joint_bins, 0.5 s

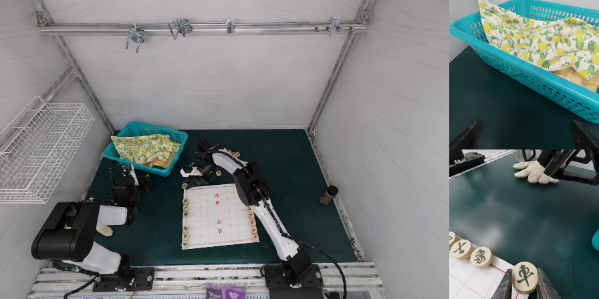R joints 33 156 132 -59 -64 -84, 363 115 41, -44 78 -44, 86 50 4, 25. L joints -1 89 21 43 -13 -7, 376 330 79, 88 21 -42, 24 -97 1, 93. Camera -127 -52 872, 64 -1 -77, -2 -100 0

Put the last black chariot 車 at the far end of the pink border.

128 139 135 122 129 127 55 128 128 128 128 128 128 255
